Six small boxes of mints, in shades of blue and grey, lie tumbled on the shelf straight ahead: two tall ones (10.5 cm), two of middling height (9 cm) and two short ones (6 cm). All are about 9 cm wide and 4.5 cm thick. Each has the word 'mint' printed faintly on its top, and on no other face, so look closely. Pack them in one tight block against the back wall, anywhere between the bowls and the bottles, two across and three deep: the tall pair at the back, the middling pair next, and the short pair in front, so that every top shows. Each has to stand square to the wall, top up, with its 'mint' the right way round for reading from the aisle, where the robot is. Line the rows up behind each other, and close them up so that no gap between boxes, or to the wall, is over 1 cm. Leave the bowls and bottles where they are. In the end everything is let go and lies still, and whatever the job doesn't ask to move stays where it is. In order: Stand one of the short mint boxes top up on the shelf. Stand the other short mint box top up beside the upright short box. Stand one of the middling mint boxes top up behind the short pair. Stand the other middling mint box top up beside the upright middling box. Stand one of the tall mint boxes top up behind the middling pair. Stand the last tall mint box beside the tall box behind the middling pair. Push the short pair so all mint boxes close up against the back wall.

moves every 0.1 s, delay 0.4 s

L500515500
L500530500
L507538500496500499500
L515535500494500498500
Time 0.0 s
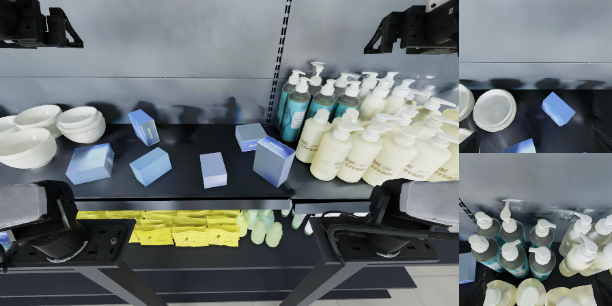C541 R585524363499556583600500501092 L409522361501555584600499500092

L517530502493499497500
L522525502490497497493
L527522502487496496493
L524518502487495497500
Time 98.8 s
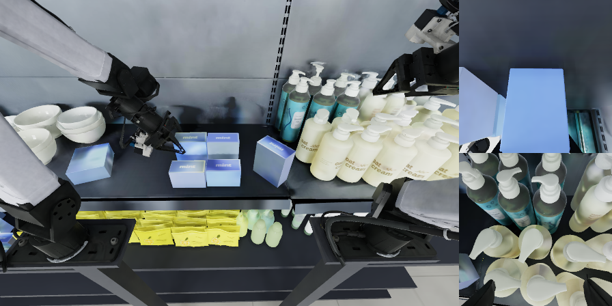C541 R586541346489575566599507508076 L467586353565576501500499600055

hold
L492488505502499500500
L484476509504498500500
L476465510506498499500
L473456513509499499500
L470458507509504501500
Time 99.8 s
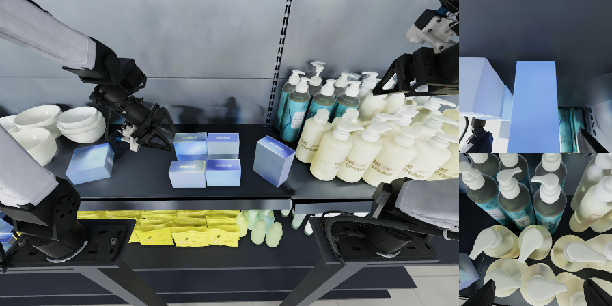C541 R586541346489575566599507508076 L458578352563577499497504600071

L472502496513520515509
L469503498514521517500
L466503500515521518500
L465502499514522518500
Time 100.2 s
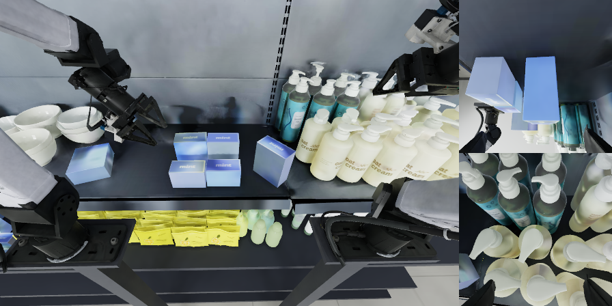C541 R586541346489575566599507508076 L451574350560580495508500600091

L464500499514522519500
L463498500514523519500
L462497501513523519500
L461497501512523519500
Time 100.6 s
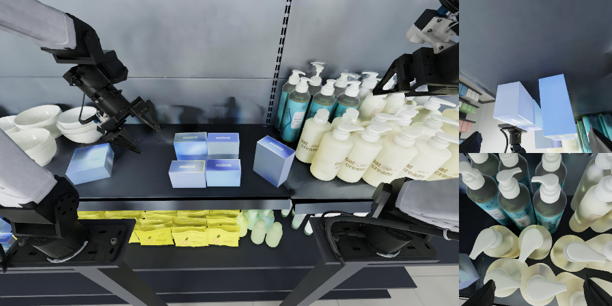C541 R586541346489575566599507508076 L445576348548587492526495596091

L462496502512523519500
L461495501511523519500
L461495500510523520500
L460496499509523520500
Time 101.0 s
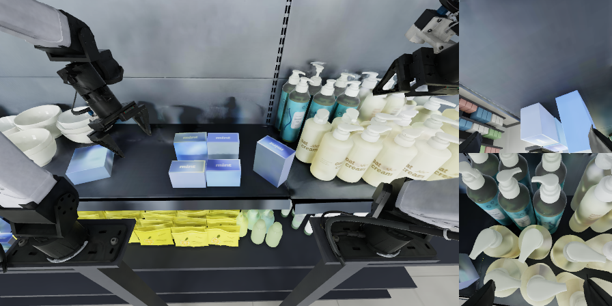C541 R586541346489575566599507508076 L435578346531595491550492586091

L460497498508523520500
L460498495506523521500
L460498496505523521500
L460496497505522521500
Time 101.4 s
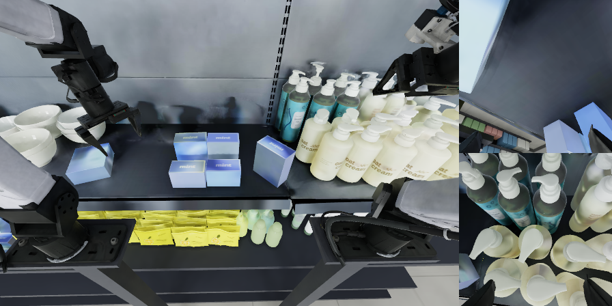C541 R586541346489575566599507508076 L427578346517598495567492574091

L461495498505522521500
L464495497504520520500
L470495497502516517500
L474499497501512514500
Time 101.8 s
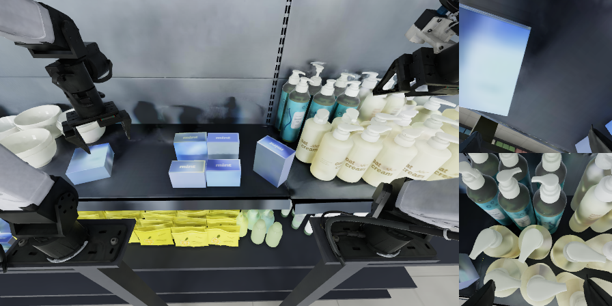C541 R586541346489575566599507508076 L417578346498600501584501555091

L478501498501509511500
L480502496501507509500
L482502497501505508500
L484502497501505508500
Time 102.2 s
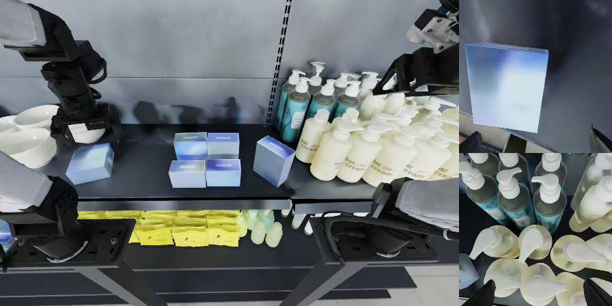C541 R586541346489575566599507508076 L410578347485599507591511540091

L484502497501504508500
L485501497501504507500
L487499497501502506500
L489497497500501505500
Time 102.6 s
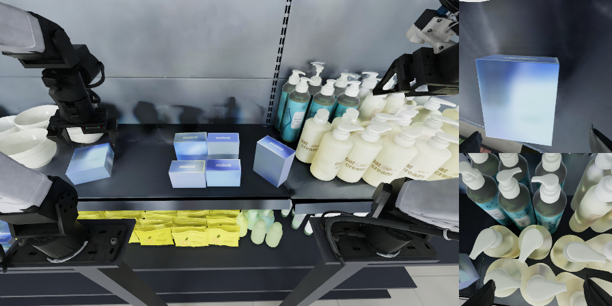C541 R586541346489575566599507508076 L407580347481598509593515534091

L490496497501500505500
L491496497501500505500
L491496497501500504500
L491496497501499504500
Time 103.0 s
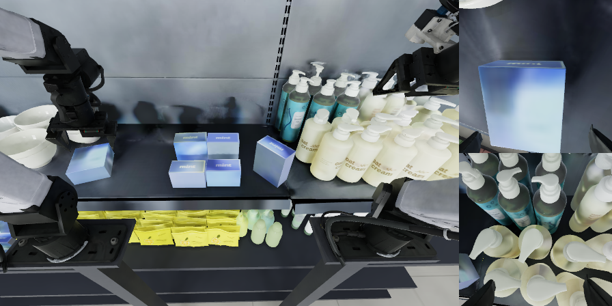C541 R586541346489575566599507508076 L405582347479597510594517531091

L493496498501499503500
L496498499
L498499499
hold
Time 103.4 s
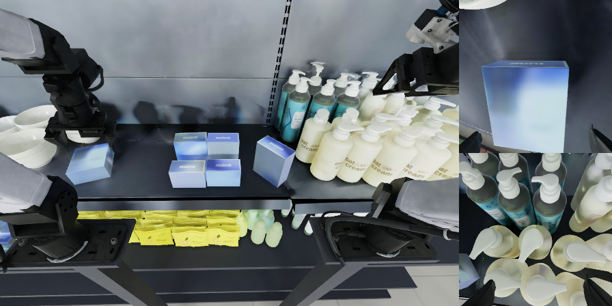C541 R586541346489575566599507508076 L404581347477597510593519531091

hold
hold
hold
L500512496498500500500
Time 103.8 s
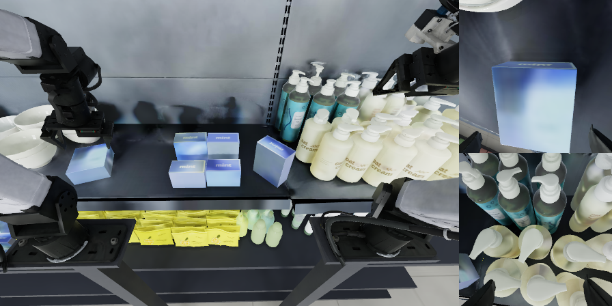C541 R586541346489575566599507508076 L403581346475596510593521531091

L499523492496500500500
L499525492496500500500
L500522494496500500500
L496515495497499500500
L491510495498498500500
L489505495
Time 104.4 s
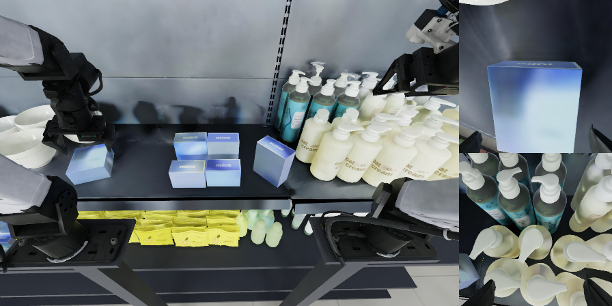C541 R586541346489575566599507508076 L403584345475596510593521531091

L490502496500500499500
L492501498502501496500
L495500499504502493500
L499503501505502489500
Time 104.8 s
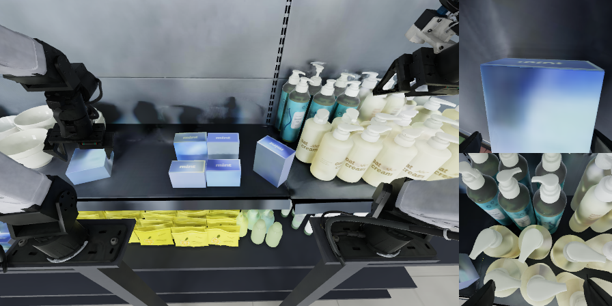C541 R586541346489575566599507508076 L400588344474596508592522533091

L502506501505503487500
L505511501503503486500
L507514500502504487500
L510513495502504490500
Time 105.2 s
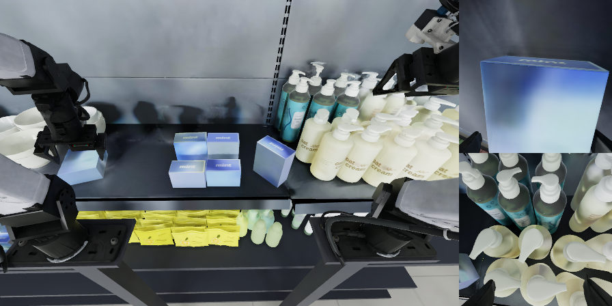C541 R586541346489575566599507508076 L396589343478597511592517536091

L512511491501503493500
L512507490501503495500
L509502496503502496500
L509501497503502496500
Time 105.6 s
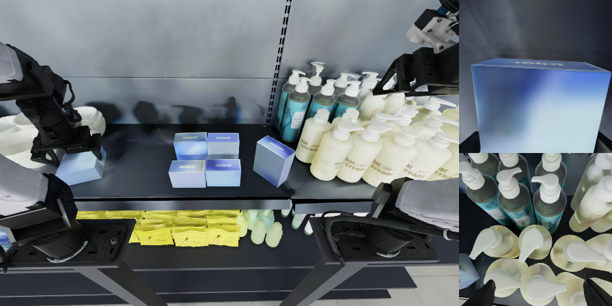C541 R586541346489575566599507508076 L396592342487598515593507536091

L510503497502502496500
L511503497502502496500
L511504497501502496500
L511503498501502496500
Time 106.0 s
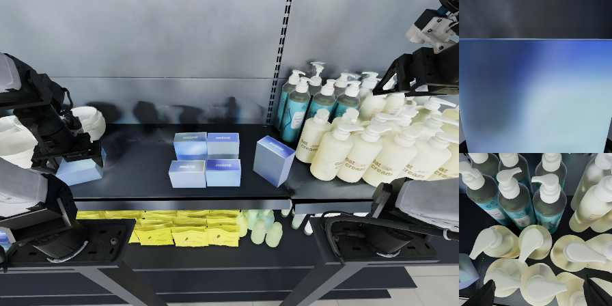C541 R586541346489575566599507508076 L398593338489598515594505534091

L509502500501502496500
L508501502502502496500
L508501503501502497500
L508501503501502497500
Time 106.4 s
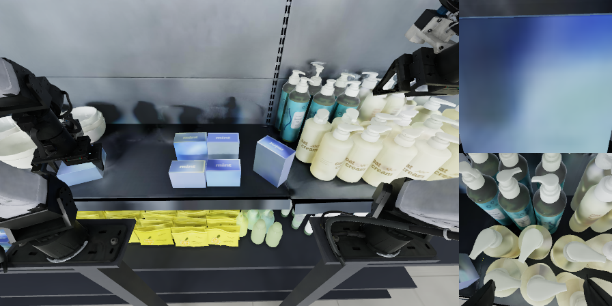C541 R586541346489575566599507508076 L399594336490598515594504534091

L507501503501502497500
L507501502501502497500
L506501502501502497500
L505501502501501497500
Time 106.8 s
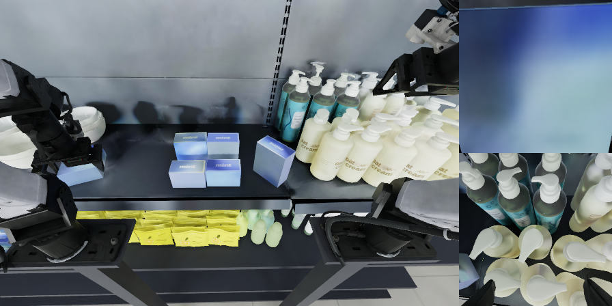C541 R586541346489575566599507508076 L399594336490598516594504534091

L504501502
L503500501
hold
hold
hold
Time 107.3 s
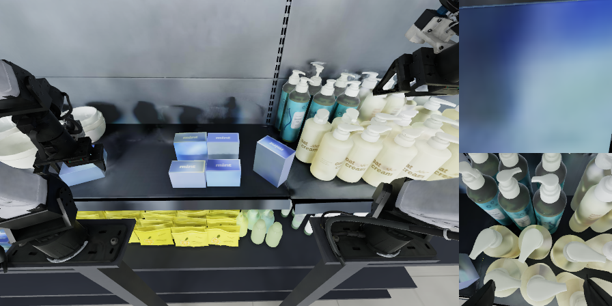C541 R586541346489575566599507508076 L400595336493598517594501533091

hold
L499500500500500501488
L499500500500500501488
L499500499499500501490
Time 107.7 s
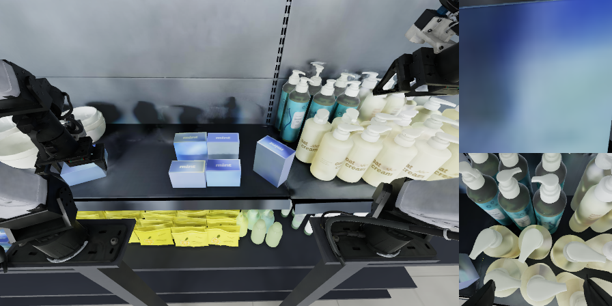C541 R586541346489575566599507508076 L401595336494598517594500533091

L499500499499500501491
L499500499500500501491
R485502504499495505500 L500486500
R471505508498489509500 L503472501500501501490
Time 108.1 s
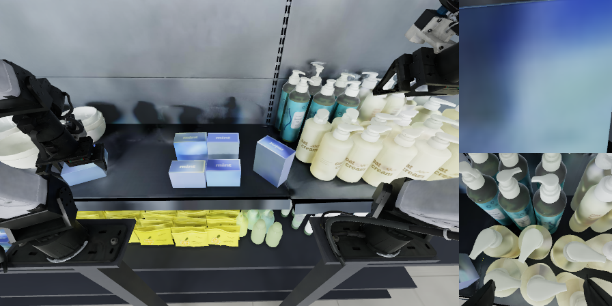C541 R586541346489575566599507508076 L401595336494598517595500532089

R463504510497486512500 L513465510505506502490
R462502509497486513500 L520464524512509504490
R465499508497488513500 L524466526513510504490
R463495506497488513500 L528471521512510503490
R461493505497487513500 L530472521513510503490
R463492503497488512500 L527474519513508503490
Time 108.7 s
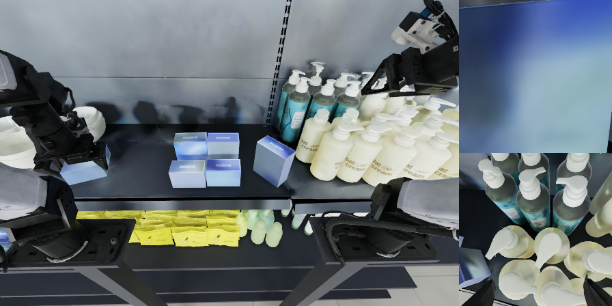C541 R579542348477575562597514518076 L406590335496599515597500526089

R462492502496488512500 L528473518513508503490
R460492501495487512500 L530472519514509502490
R464492500496488511500 L527472519514508502490
R463492498495488511500 L528471518515508501490
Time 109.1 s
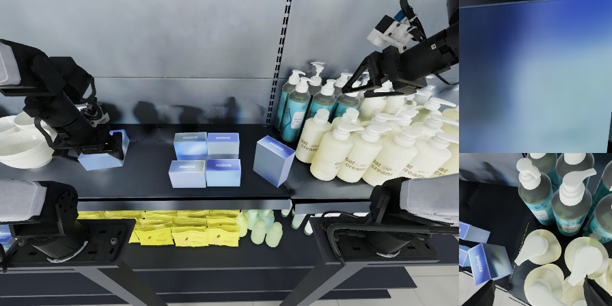C541 R568543351460574554591527530076 L417584339498597525600500508089

R461492497494487512500 L531471517516509501490
R465492497494488511500 L528472516515508500490
R465493496494488511500 L529470515515508499490
R463492494493487511500 L532469514515509499490
